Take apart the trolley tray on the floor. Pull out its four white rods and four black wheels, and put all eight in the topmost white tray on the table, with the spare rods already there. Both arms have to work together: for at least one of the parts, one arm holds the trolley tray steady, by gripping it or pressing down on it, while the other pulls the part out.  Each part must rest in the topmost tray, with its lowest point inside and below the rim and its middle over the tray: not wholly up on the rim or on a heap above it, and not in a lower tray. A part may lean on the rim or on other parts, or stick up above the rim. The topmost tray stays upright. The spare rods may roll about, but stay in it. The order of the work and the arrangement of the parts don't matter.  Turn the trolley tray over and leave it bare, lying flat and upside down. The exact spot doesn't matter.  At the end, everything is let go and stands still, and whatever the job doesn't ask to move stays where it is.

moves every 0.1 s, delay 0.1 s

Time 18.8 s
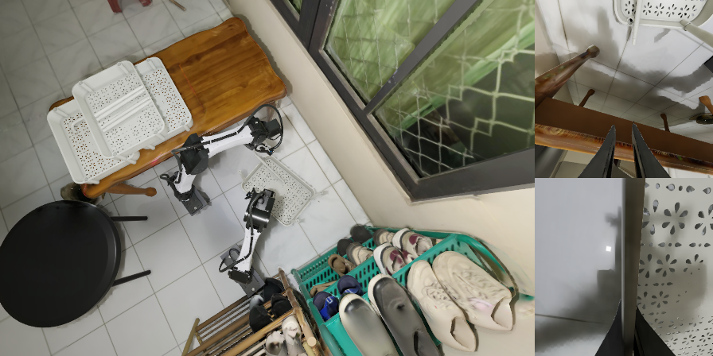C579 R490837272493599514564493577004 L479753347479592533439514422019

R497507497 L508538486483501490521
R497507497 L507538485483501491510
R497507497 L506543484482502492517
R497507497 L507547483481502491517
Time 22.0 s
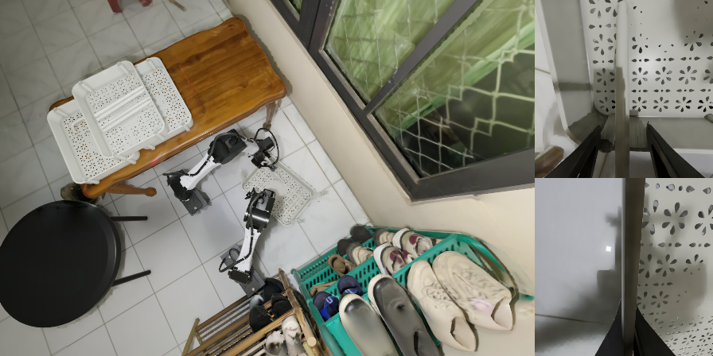C579 R490837272493599514564493577004 L493827335520597488433504426056

R497507497 L503503494497499499500
R497507497 L502503494497499499500
R497507497 L502503493496499499500
R497507497 L502503493496499499500
R497507497 L502503494497499499500
R497507497 L502503494497499499500
R497507497 L502503493496499499500
R497507497 L502503493496499499500
R497507497 L502503494497499499500
R497507497 L502503494497499499500
R497507497 L502503494497499499500
R497507497 L502503493497499499500
R497507497 L502503494497499499500
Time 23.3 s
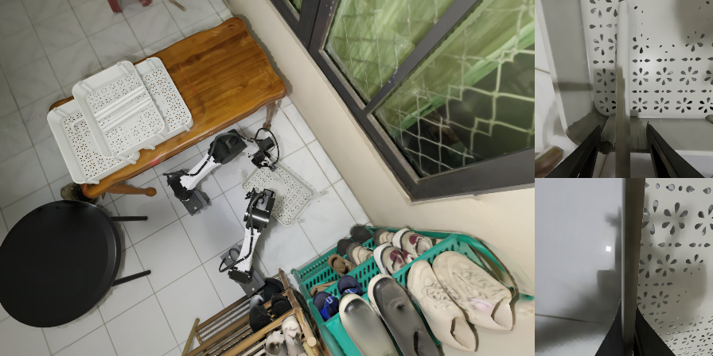C579 R490837272493599514564493577004 L494828335520597488434504425056

R497507497 L501502494497500499500
R497507497 L501502495497500499500
R497507497 L501502495497500499500
R497507497 L501502495497500499500
R497507497 L501502495497500499500
R497507497 L501502495497500499500
R497507497 L501501496497500499500
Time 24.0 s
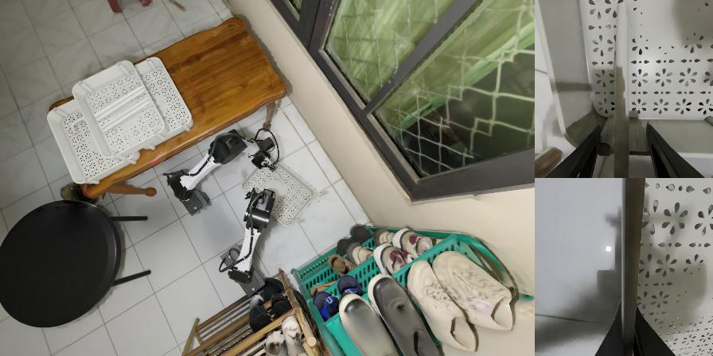C579 R490837272493599514564493577004 L494828334520597486434503425056

R497507497 L501500498
R497507497 L501500499
R497507497
R497507497
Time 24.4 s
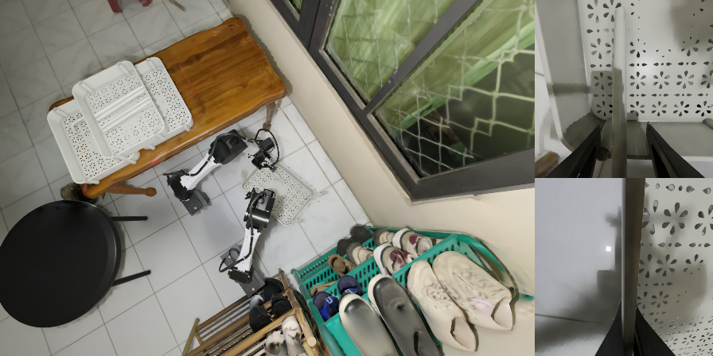C579 R490837272493599514564493577004 L494828333521597485434503425056

R497507497
R497507497 L506501497
R497507497 L511503495
R497507497 L513504492500499500488
R497507497 L512505491500499500488
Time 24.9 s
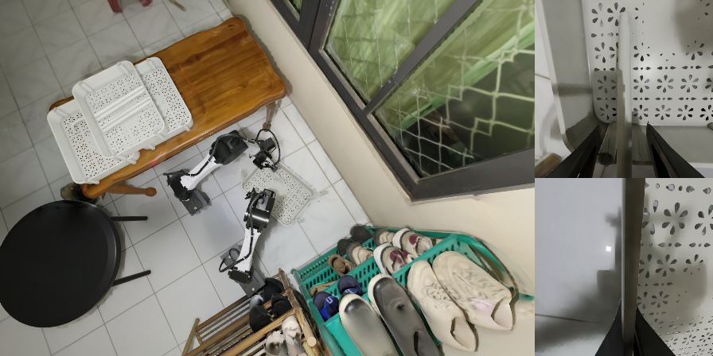C579 R490837272493599514564493577004 L497829332522596485433504425050

R497507497 L506503494500499501460
R497507497 L502502498500499501460
R497507497 L500500501500499501474
R497507497 L500500502500499500485
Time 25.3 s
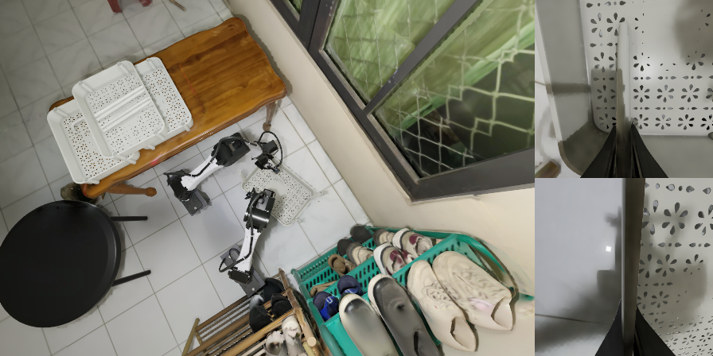C579 R490837272493599514564493577004 L499830331522596485434503425016

R497507497 L500499502500499500485
R497507497 L499500501500500500485
R497507497 L499490501
R497507497 L499480501
R497507497 L500463502
R497507497 L502445504
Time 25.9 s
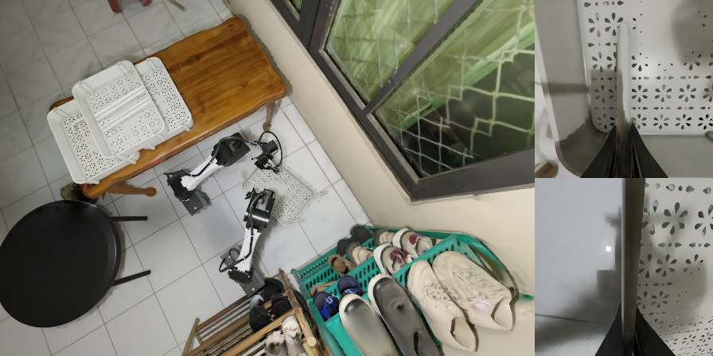C579 R490837272493599514564493577004 L497829329519597482434499425016

R497507497 L501426510502495499490
R497507497 L498416515503491499490
R497507497 L486417516502485501490
R497507497 L475424517502481504490
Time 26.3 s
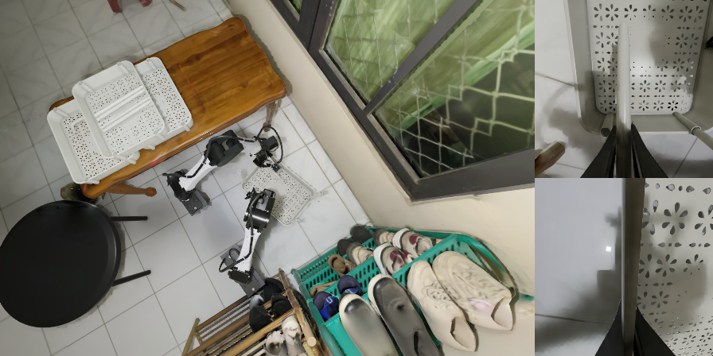C579 R490837272493599514564493577004 L496808329517597482437496422016

R497507497 L464430518501478506490
R497507497 L461433519502476506490
R497507497 L460433517503475505490
R497507497 L459433516504475505490
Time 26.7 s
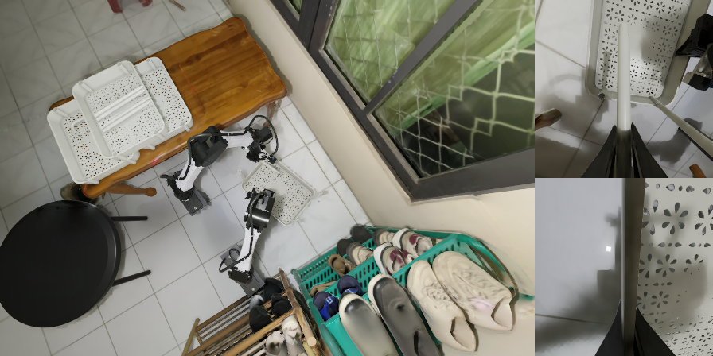C579 R490837272493599514564493577004 L484788332513598482456489411016

R497507497 L457434515505475504490
R497507497 L456436516505474503490
R497507497 L454437516506473502490
R497507497 L454438516507473501490
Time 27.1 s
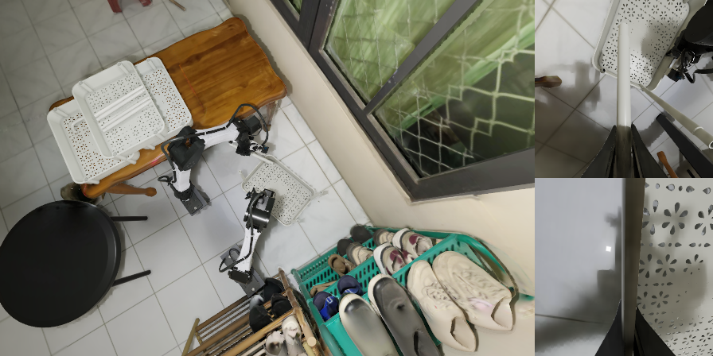C579 R490837272493599514564493577004 L472767335512598486480489403016

R497507497 L454439516509473500490
R497507497 L454440516510473499490
R497507497 L454443516511473498490
R497507497 L454445516511473497490
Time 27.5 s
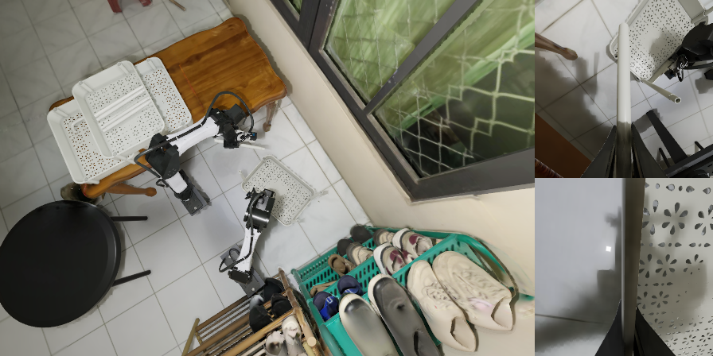C579 R490837272493599514564493577004 L459747340517599497507496400016

R497507497 L454449516512474497490
R497507497 L455451516512474496490
R497507497 L457453516513474496490
R497507497 L458453516513474496490
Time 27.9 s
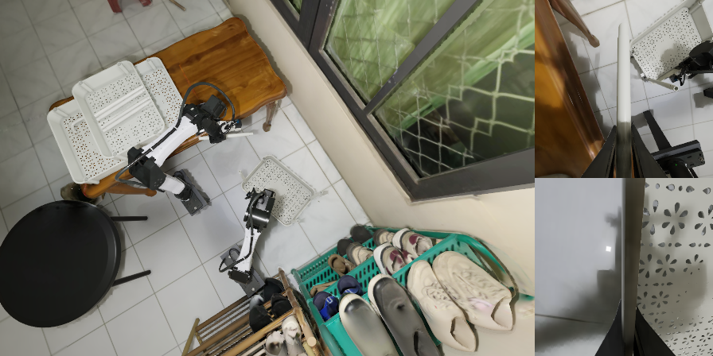C579 R490837272493599514564493577004 L446733343520598510532503405016

R497507497 L459454516513474495490
R497507497 L459455517514474495490
R497507497 L458458515513473495490
R497507497 L458461514512473496490
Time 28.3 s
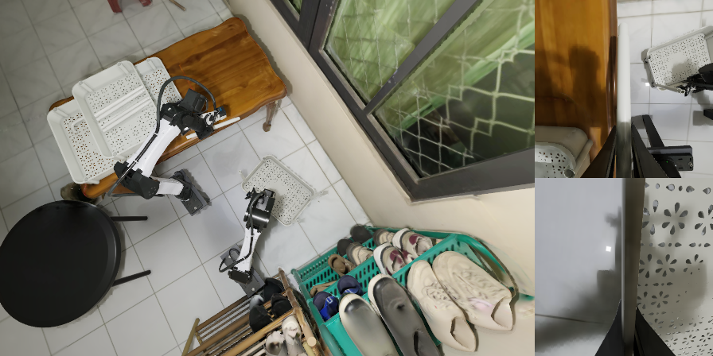C579 R490837272493599514564493577004 L435721348521595525555509417016

R497507497 L457464514511473496490
R497507497 L457467513511473496490
R497507497 L457470512511472497490
R497507497 L457471511510472497490
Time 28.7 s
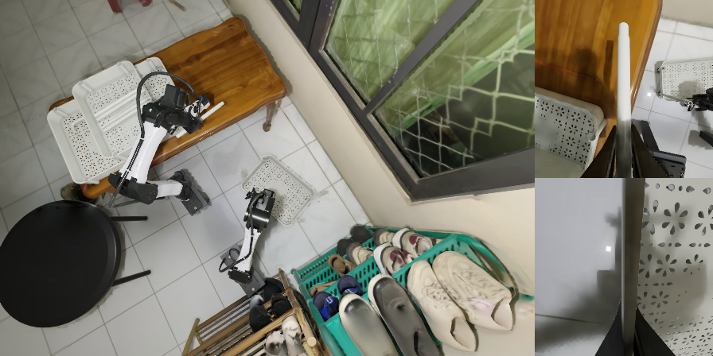C579 R490837272493599514564493577004 L424714352518591536575511435016

R497507497 L456473511510472497490
R497507497 L455475511509471497490
R497507497 L455476510509471497490
R497507497 L455476510510471497490
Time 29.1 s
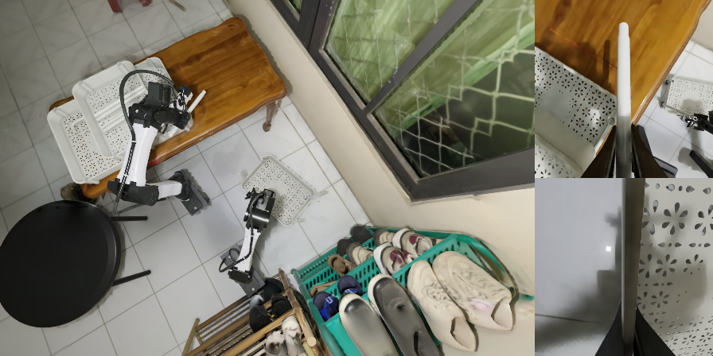C579 R490837272493599514564493577004 L412709356511589544591509459016

R497507497 L454477510510472497490
R497507497 L454478509510472497490
R497507497 L453479508509472497490
R497507497 L452481508509471497490
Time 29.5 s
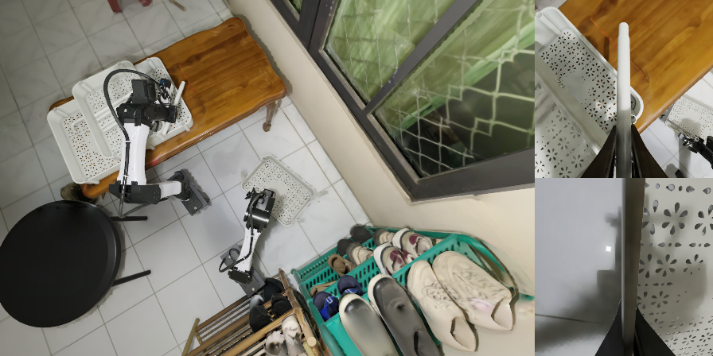C579 R490837272493599514564493577004 L399706359503587550599506485016

R497507497 L450482508508471498490
R497507497 L449485507507471498490
R497507497 L448488507506472498490
R497507497 L447490506506472498490
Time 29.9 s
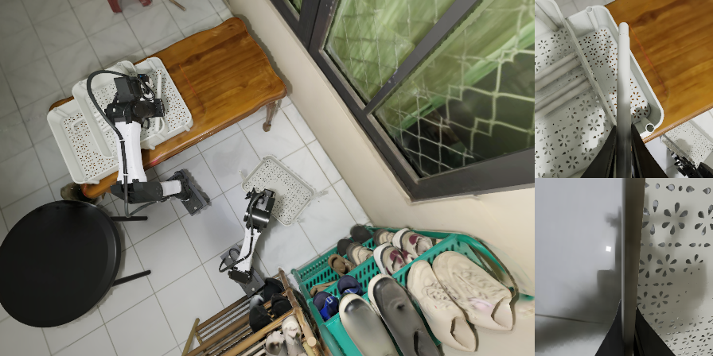C579 R490837272493599514564493577004 L385704362492584553599501513016

R497507497 L460490504505479499490
R497507497 L460491503505481500490
R497507497 L456491504505481500490
R497507497 L454492504505481500490
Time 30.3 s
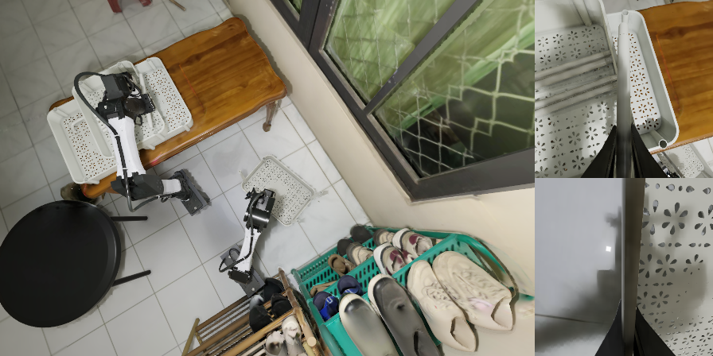C579 R490837272493599515564493577004 L373704365485583553594496533016

R497507497 L456497509503486501490
R497507497 L458500513502491502490
R497507497 L457503517500494503490
R497507497 L470500510500497503490
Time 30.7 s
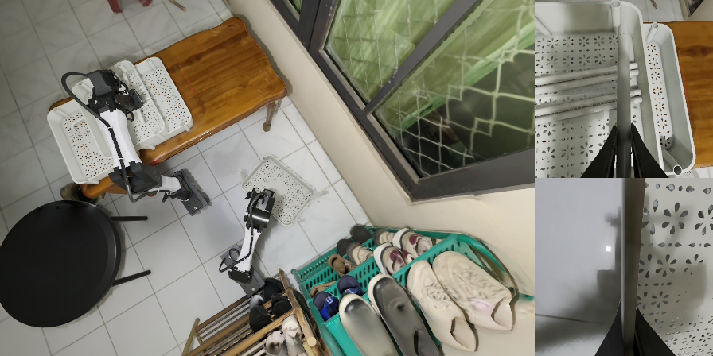C579 R490837272493599515564493577004 L360707370479584550589495545016

R497507497 L482505512500504504490
R497507497 L489508513501509505490
R497507497 L490512515500510505490
R497507497 L492512507498508504490
